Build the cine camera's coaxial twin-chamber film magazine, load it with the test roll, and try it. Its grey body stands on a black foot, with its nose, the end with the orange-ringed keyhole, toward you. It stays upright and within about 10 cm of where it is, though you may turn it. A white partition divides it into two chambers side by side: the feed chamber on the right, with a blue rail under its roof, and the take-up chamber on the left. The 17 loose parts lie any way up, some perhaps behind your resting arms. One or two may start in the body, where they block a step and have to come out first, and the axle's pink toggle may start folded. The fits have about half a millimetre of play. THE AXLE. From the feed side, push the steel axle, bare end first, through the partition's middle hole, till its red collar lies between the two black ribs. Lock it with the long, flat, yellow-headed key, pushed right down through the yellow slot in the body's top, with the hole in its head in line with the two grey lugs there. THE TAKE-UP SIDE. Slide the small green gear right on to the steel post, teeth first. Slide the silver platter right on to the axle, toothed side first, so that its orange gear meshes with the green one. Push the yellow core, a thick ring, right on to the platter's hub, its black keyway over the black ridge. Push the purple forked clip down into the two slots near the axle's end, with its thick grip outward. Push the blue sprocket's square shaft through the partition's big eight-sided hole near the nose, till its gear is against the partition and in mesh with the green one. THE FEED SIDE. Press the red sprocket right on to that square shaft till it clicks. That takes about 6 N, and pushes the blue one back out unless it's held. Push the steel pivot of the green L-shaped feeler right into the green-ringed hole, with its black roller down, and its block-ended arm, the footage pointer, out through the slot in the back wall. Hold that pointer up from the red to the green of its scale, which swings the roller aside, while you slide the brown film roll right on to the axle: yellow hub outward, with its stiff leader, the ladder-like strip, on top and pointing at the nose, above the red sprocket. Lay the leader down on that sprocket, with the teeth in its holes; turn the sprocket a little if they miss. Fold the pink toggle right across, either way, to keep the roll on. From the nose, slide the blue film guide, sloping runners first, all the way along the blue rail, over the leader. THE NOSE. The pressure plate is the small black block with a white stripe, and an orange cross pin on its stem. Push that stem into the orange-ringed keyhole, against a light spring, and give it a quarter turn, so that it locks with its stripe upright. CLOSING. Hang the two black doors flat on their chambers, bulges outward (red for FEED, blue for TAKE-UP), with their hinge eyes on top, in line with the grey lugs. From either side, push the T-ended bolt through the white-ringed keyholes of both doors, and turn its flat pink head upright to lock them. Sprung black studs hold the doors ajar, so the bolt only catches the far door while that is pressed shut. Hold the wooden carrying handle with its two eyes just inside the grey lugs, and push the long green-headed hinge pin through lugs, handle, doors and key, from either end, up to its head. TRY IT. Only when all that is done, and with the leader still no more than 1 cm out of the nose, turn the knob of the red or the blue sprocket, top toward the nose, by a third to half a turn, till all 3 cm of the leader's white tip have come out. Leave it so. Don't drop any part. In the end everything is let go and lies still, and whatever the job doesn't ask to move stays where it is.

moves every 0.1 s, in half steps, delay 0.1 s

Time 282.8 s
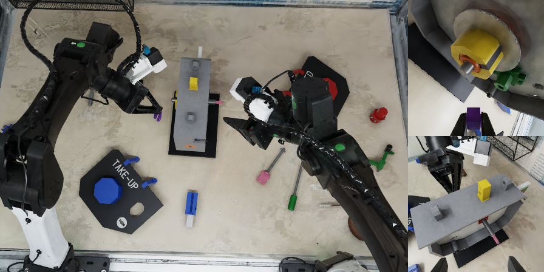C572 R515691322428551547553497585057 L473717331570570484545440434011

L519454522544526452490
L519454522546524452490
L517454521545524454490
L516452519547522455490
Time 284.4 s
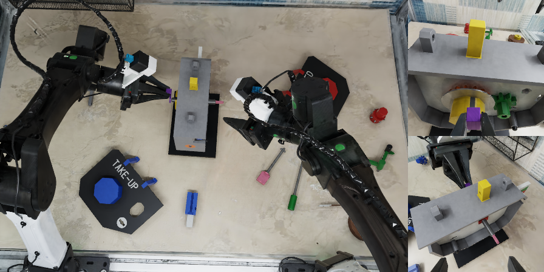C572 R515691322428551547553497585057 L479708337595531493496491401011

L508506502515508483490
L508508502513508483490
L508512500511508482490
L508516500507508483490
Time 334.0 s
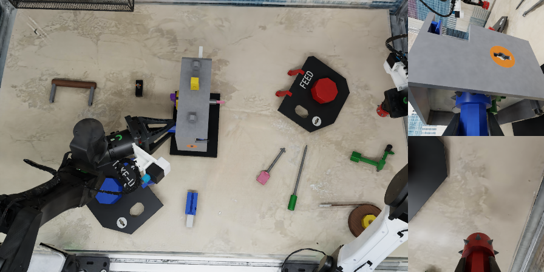C572 R616733340495597524597500523022 L482714319589516542498595468022

R444506545526528526490
R432498552532532529490
R431486558534534534490
R434478561536536535490
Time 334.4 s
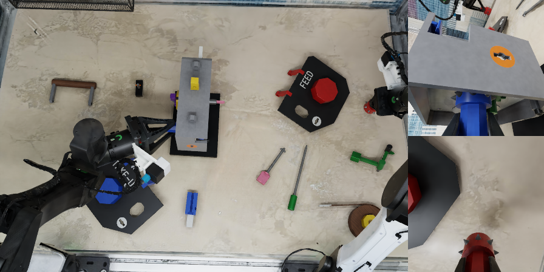C572 R608736344488593534599509510022 L482714319589516542498595468022

R433474559535534538490
R428474553534532542490
R437474543531526539490
R446472537526520534490
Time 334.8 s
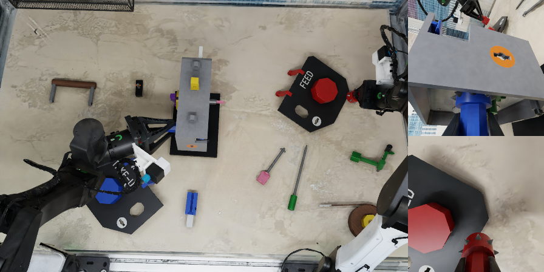C572 R597736350479586547597526496022 L482714319589516542498595468022

R456470534523516529490
R457470530522514527490
R454474523519512528490
R454474519519510528490
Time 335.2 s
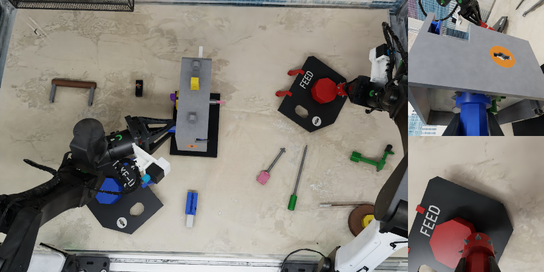C572 R592734353473579555592538491022 L482714319589516542498595468022

R454472519517510527490
R454472517517510527490
R452468516517508527490
R453468512517506529490
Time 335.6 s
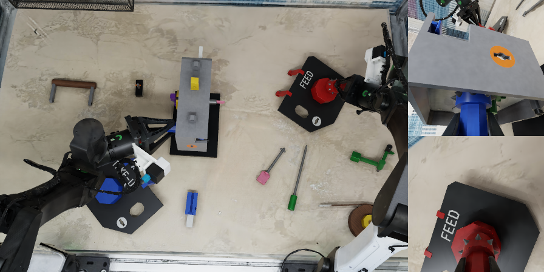C572 R585733354467573560586549487022 L482714319589516542498595468022

R453468512517506529490
R454468510517504529490
R450468507515504529490
R451466505515502529490
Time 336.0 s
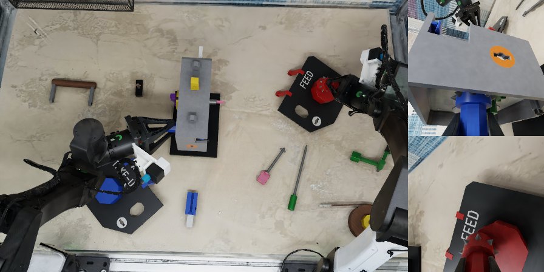C572 R579731354461567563578560485022 L482714319589516542498595468022

R451464504515502529490
R452464502515502529490
R439460494514500539490
R425456488514498547490
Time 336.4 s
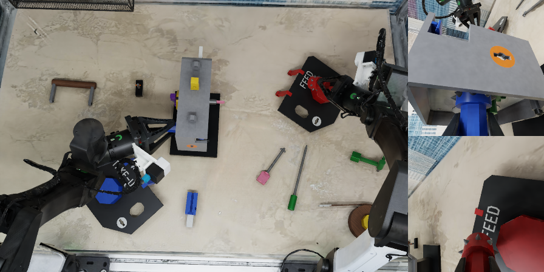C572 R573729353454559566569571485022 L482714319589516542498595468022

R414452479511496553490
R410446474510494555490
R411440468510492555490
R415438463508490554490
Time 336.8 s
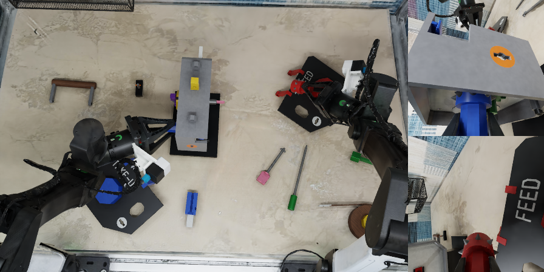C572 R560726348440546565549586484022 L482714319589516542498595468022

R439448473508490539490
R442448468506488539490
R441450459504486540490
R447460459503486534490
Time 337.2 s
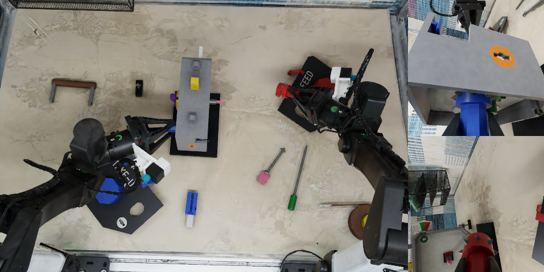C572 R551722343430534563531594484022 L482714319589516542498595468022

R443458452501482533490
R442456445501482535490
R449460449502484530490
R446460440500480531490
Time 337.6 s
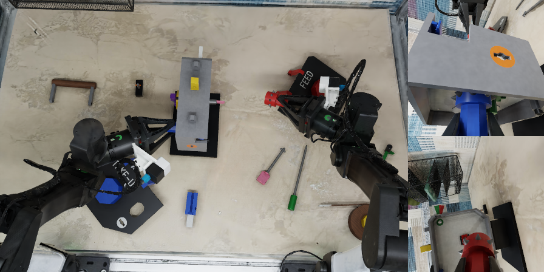C572 R542719335421525556517597480022 L482714319589516542498595468022

R446460438498478531490
R452464440499478527490
R450464433497476526490
R449466426495476526490
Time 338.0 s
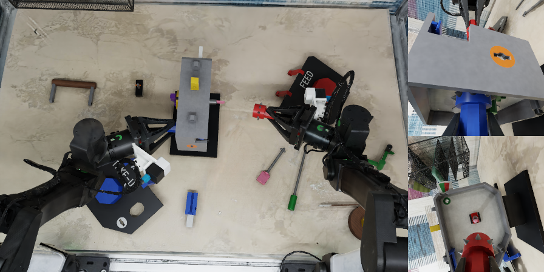C572 R535716327414517548505597475022 L482714319589516542498595468022

R453468427494476523490
R441474434494476521490
R437476448497480520490
R443484458498484516490
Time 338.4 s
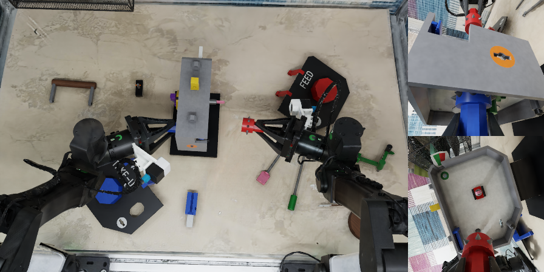C572 R526713318408510537498595469022 L482714319589516542498595468022

R448490476499492510490
R458498493500498506490
R461502500
R469504506504504501490
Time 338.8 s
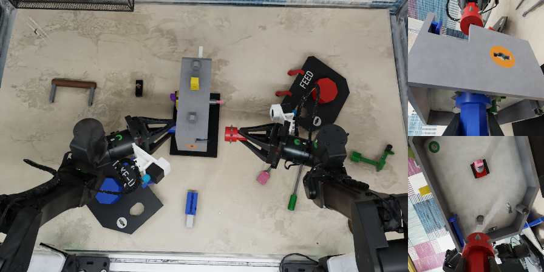C572 R518712313405507530497594467022 L482714319589516542498595468022

R476502512506506502490
R480498513508506502490
R482498514508506502490
R482494514508506502490
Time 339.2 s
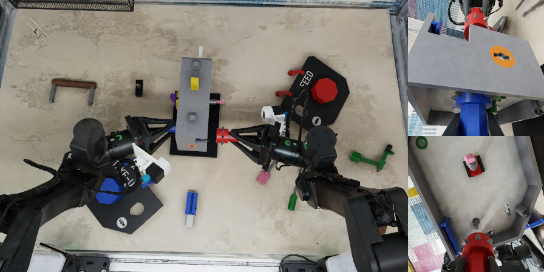C572 R514714314405508530497594465022 L482714319589516542498595468022

R482494514508506502490
R482494512508506502490
R489496511508506502490
R495496511508504502490
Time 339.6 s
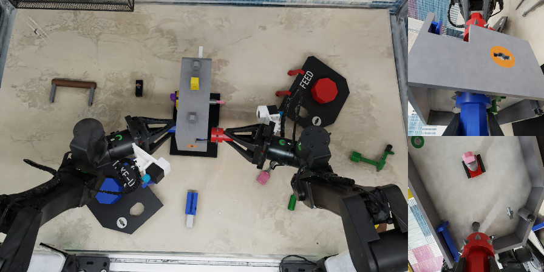C572 R511713314405508531497594466022 L482714319589516542498595468022

R499494510508504502490
R499494510508504502490
R500494508508504502490
R500494508508504502490
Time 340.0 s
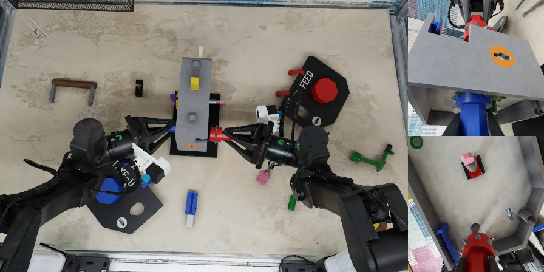C572 R511713314405508531496594466022 L482714319589516542498595468022

R498494506508502502490
R499494504
R499496502
hold
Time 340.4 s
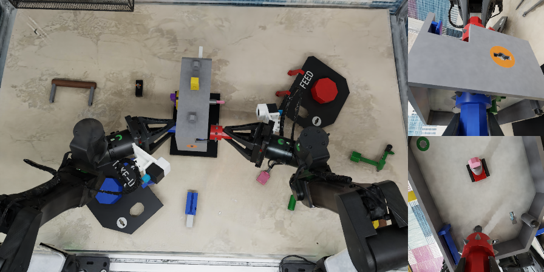C572 R511713315406506532495595469022 L482714319589516542498595468022

hold
hold
hold
R493502502499496498490 L503500497500504500490
R488504505499490496490 L506498493501506498490
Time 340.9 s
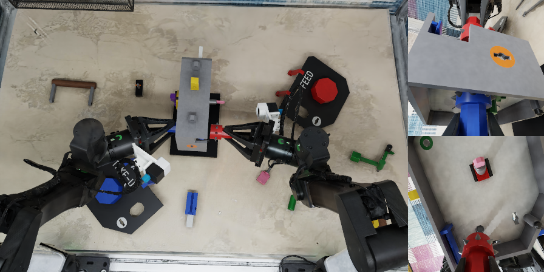C572 R511712316406505532495595470022 L482714319589516542498595468022

R488506505500488494490 L506498491501506498490
R492512500498490493490 L506496491501506498490
R496516491495492495490 L506496491501506498490
R499516489495492495490 L506498491501506498490
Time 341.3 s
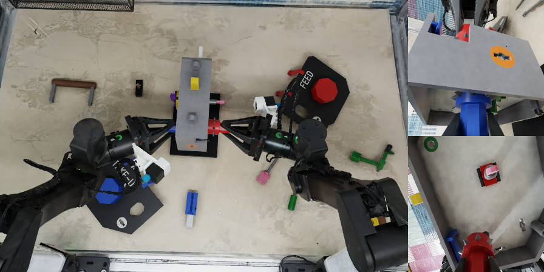C572 R510712318405506530497596471022 L482714319589516542498595468022

R499512489497494497490 L506496491501506498490
R498510491497494497490 L506498491501506498490
R500508494 L506498491501506498490
R499506496 L506498493501506498490
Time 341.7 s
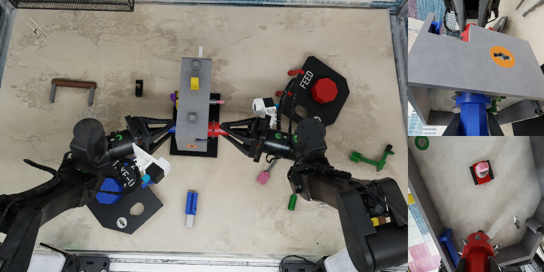C572 R510713317404508528499595469022 L482714319589516542498595468022

L506496493501506498490
L506498493
L506496493
L506498493
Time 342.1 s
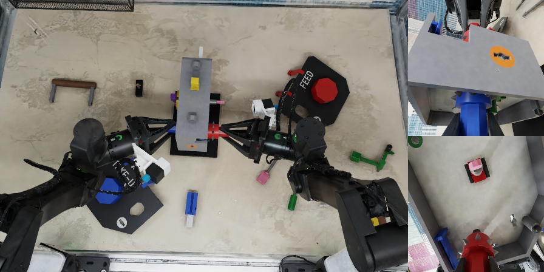C572 R510713316404508527499595469022 L482714319590516541498595468022

L504498493
L504496493
L503498495
L503498495
L503496495
L503496497
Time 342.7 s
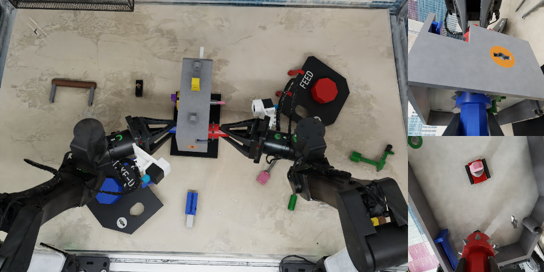C572 R510713316404508527499595469022 L482714319590516540498595468022

L503498497
L502496499
hold
hold
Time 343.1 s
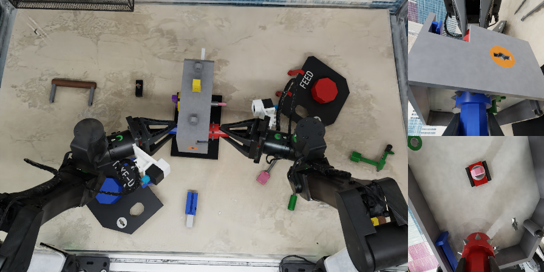C572 R510713316404508527499595469022 L482714318591516539498595468022

hold
L499498502
L499498504
R505498495499506502490 L499498504
R508498492499510502490 L499498502
R509500488498512501490
R507500488498508501490 L499498504
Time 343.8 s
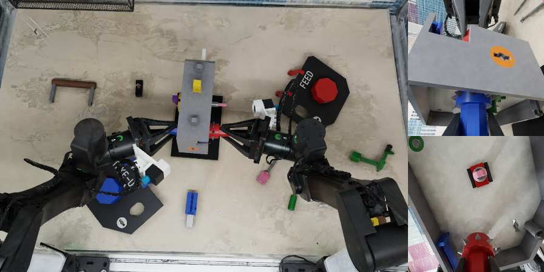C572 R510714316405508529499595468022 L483714318591516539498595468022

R505492491499506502490 L499498504
R502486492 L499498504
R502488492
R501488490
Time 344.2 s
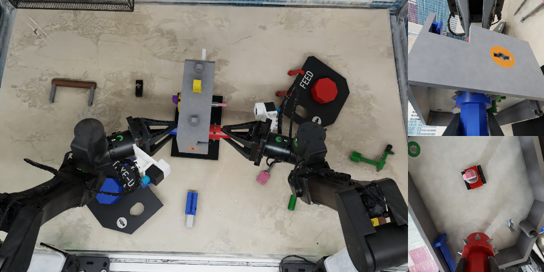C572 R511714316405509531498594467022 L483714318591516539498595468022

R500490492
R501494496
hold
hold
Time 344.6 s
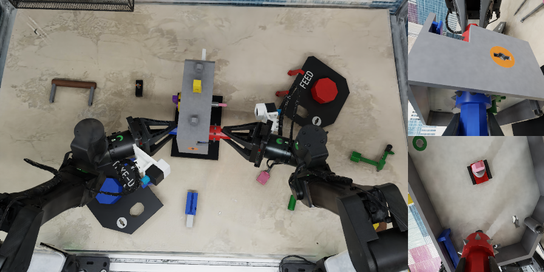C572 R510713315405507532497595468022 L483714318591515539498595468022

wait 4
R499502498
R495502497
R490502497
R486500498
R485500500
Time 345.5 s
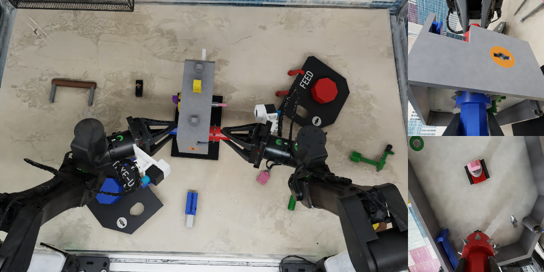C572 R510713314405508532497595468022 L483714318591515539498595468022

R485500502
R484500504
R482500506
R486500505
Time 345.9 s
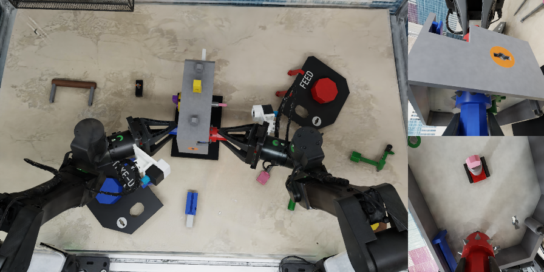C572 R508713314406508533497595468022 L483714318591515539498595468022

R488500505
R491500504
R493500504
R493500504
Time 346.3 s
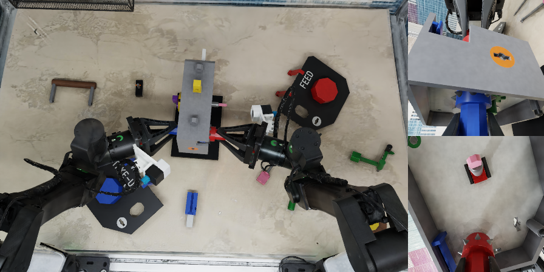C572 R508713315406508533497595468022 L483714318591515539498595468022

R493500504
R493502504
R495502503
hold
hold
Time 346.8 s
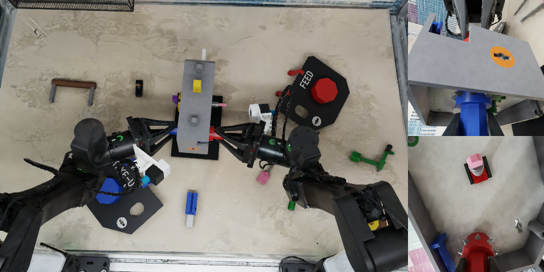C572 R507713315406508532497595468022 L483714318591515539498595468022

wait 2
R495500497500498500508 L502496499502500501508
R489498493502496501500 L505496495502502501500
R486496492 L508494492502506499500
R482496489502494501500 L507494489502506499500
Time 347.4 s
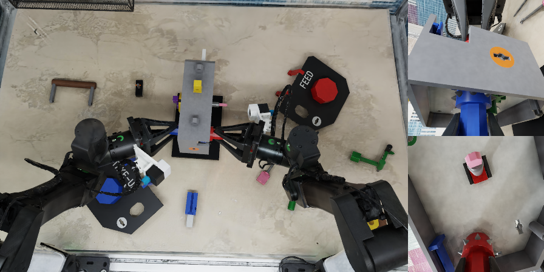C572 R506713315405508532497595468022 L483714318591515538497595468022

R477494486501492502500 L509494488502508499500
R474494483501490502500 L512492485502508499500
R472492480501488502500 L513492483502510499500
R471492476503486503500 L513492481502510499500
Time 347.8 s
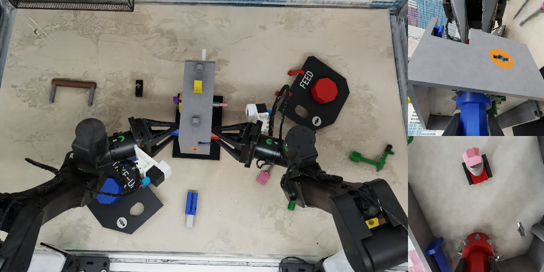C572 R505713315405508532497595468022 L484714317592515537497595468022

R465490474504484501500 L516490479503512497500
R462490471504482501500 L519488476503514497500
R462490471512484501500 L519490476503514497500
R464490472520484501500 L519490476503514497500
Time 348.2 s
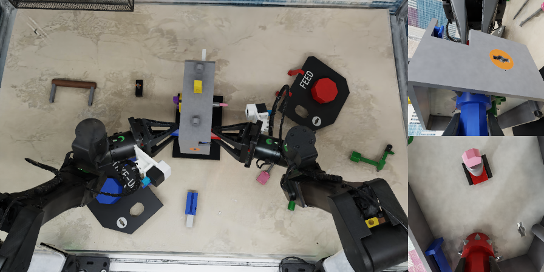C572 R505713315405507532497595468022 L484714317592515537497595468022

R464490472520484501500 L519490476503514497500
R464490472516484500500 L519490476503514497500
R466488472498484501500 L519488476503514497500
R468488473479484503500 L519488476503514497500
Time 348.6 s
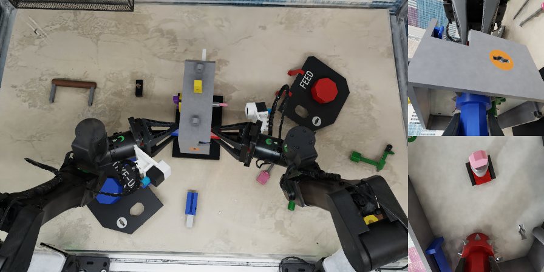C572 R505713315405506532497596472022 L484714317592515537497595468022

R468488473479484503500 L519488476503514497500
R468488473483484502500 L519488476503514497500
R467488470498484501500 L519488476503514497500
R465488470510484501500 L519490476503514497500
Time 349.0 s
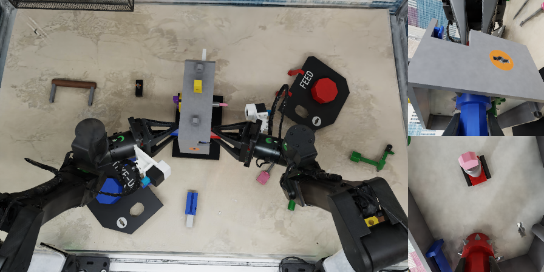C572 R505713315405507531496594466022 L483714317592515537497595468022

R471490476510488501500 L513492483502510499500
R474492481508490500500 L509494490502506499500
R479492484508492500500 L503494495502504499500
R481494487506494500500 L501496498502500501500
R482494489506494500500 L500496500
R486494492506496500500 L495498505502498501500
R489496495506498500500 L492500508502494501500
R491496495506500500500 L489500511501492502500
R491496495506500500500 L489500511501492502500
R491496495506498500500 L489500511501492502500
R489496495506498500500 L489500511501492502500
R489496495506498500500 L489502511501492502500
R489496495506498500500 L489502511501492502500
R489496495506498500500 L489500511502492501500
R491496495 L491502510502494501500
R491498494 L491500510500494500500
R493498494 L494502509500494500500
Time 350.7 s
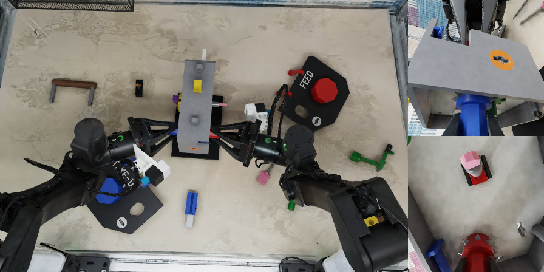C572 R504713315405507532496594467022 L483714317592515537497595468022

R493498494 L494500509500494500500
R495498495 L496502507
R495498495 L494500507
R495498495 L496500507
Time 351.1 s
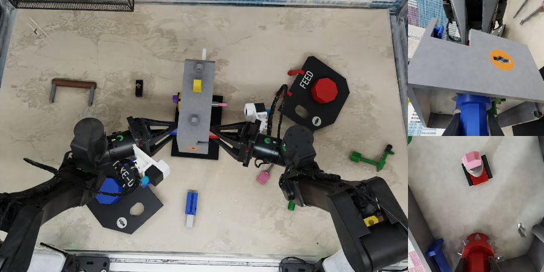C572 R504713316406507532496595468022 L483714318592515537497595468022

R497498495 L497500505
R497498495 L497500503
R497498495 L497500503
R497498495 L497500503
R497498495 L497500503
R497498495
R497498495
R499498496
R491496487500494500500 L506498493500502500500
R484494481500490500500 L512496485502508501500
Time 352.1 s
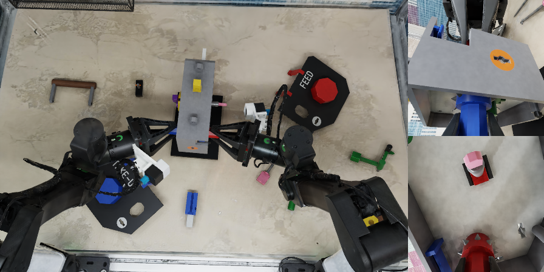C572 R504713316406507533496595468022 L483714318591515538498595468022

R481494478502488501500 L517494482502510499500
R480492474502484501500 L521492475502514499500
R475490470501482502500 L527490470503518497500
R472490466501480502500 L530488465503522497500
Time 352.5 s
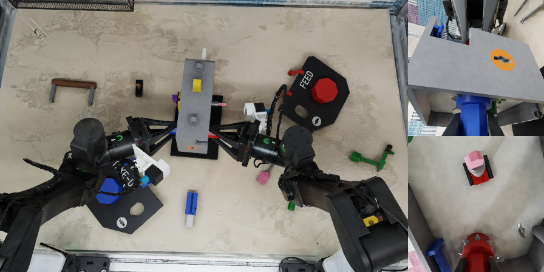C572 R504713316406507533496595469022 L483714318591515538498595468022

R469488463501478502500 L534486459503524497500
R466486458501476502500 L540484453503528495500
R465488460512476503500 L539484455503528495500
R467490460522476502500 L539484455503528495500
R467488460520476501500 L539484455503528495500
R468488458516476502500 L540484453503530495500
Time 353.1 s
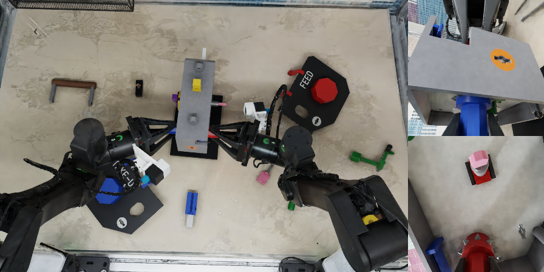C572 R503713316406506533497596474022 L482714318591515539498595468022

R471488461499478502500 L540484451503530495500
R473488462489478503500 L540484451503530495500
R473488462479478503500 L540484451503530495500
R473486462470478504500 L540484451503530495500
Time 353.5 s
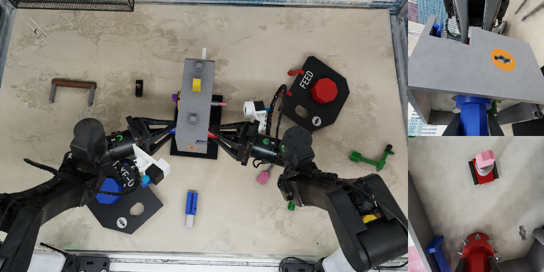C572 R503713316406506533497596473022 L482714318591515539498595468022

R473486462472478503500 L540484451503530495500
R473486462479478503500 L540484451503530495500
R469488461495476503500 L540484451503530495500
R468488458508476502500 L540484451503530495500
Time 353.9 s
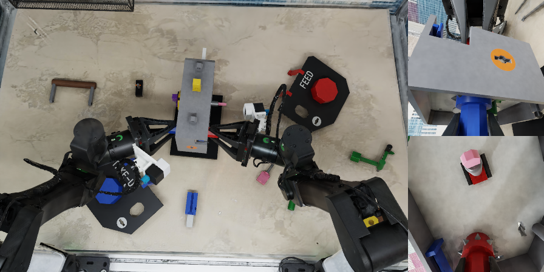C572 R503713316406508533496594466022 L482714318591515539498595468022

R468488458518476501500 L540484451503530495500
R470490459529476501500 L540484451503530495500
R471490461514478502500 L540484451503530495500
R473488462499478504500 L540484451503530495500
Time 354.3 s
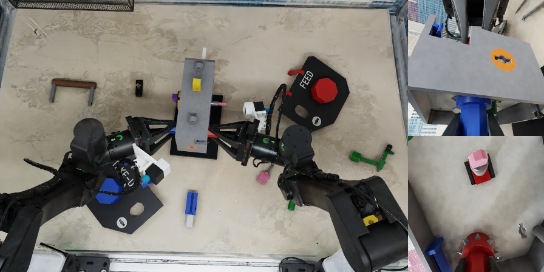C572 R503713316406506533497596473022 L482714319590515540498595468022

R480490468493482502500 L532488459503526497500
R484492473493486502500 L525490467503520497500
R488494476493488502500 L521492475502516499500
R491494479491490502500 L516494479502514499500
R491496481491490502500 L516494479501514498500
R494496484492492500500 L512496485501510498500
R497498487492494500500 L509498488500508500500
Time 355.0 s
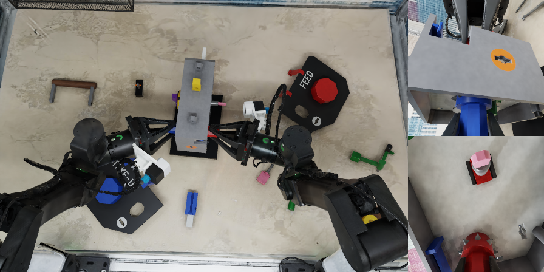C572 R503713316406506533497596472022 L482714319590515540498595468022

R501498490492496500500 L504498493500506500500
R502500492492498500500 L501500496500502500500
R504500493492498500500 L501500496
R502500492492498500500 L501500496
R502500492492498500500 L501500496
R502500492492498500500 L502500494
R502500492492498500500 L503500495
R502500492492498500500 L503500495
R502500492492498500500 L502500494
R502500492494498500500 L501500496
R502500492 L501500496
R502500494 L503500495
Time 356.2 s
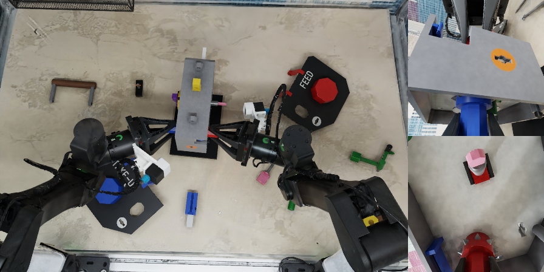C572 R503713316406507533496595469022 L482714319590515540498595468022

R502500494 L503500497
R502500494
R502500494
R502500494
R502500494
R502500494
R502500494
R495498488502494501500 L507498489500506500500
R488498482502490501500 L513496483501510498500
R485496479502488501500 L518494478502514499500
R481494476502486501500 L522492473502516499500
R479494472504484501500 L525490467503520497500
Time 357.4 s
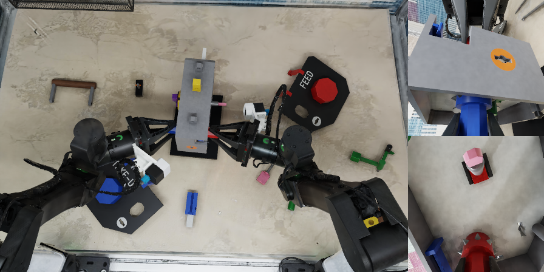C572 R503713316406508533496595468022 L482714318591515540498595468022

R475492469503480503500 L531488463503522497500
R472490466505478503500 L534486457503526497500
R469490461505476503500 L537484454503528495500
R464488457505474503500 L543484447503532495500
R460486454505472503500 L547482442503536495500
R462488455518472503500 L547482442503534495500
R462490455529474501500 L546482444503534495500
R462490455528474503500 L546482444503534495500
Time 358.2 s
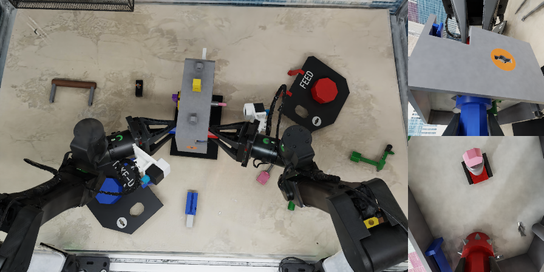C572 R503713315406508533497595469022 L482714318591515539498595468022

R462490457524474502500 L546482444503534495500
R463488461509474505500 L544482445503534495500
R466486464495474505500 L544482445503532495500
R464486464482474504500 L544482445503532495500
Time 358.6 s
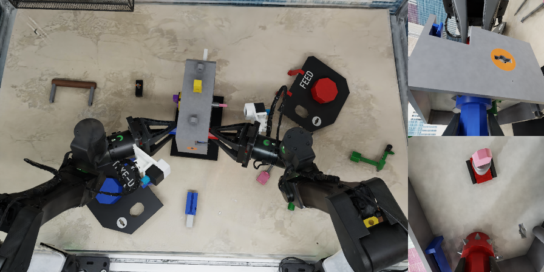C572 R504713315406507533497596472022 L483714318591515539498595468022

R464484464474474505500 L543482447503532495500
R464484465478474504500 L543482447503532495500
R464484465486474505500 L543482447503532495500
R462486463505474503500 L543482447503532495500
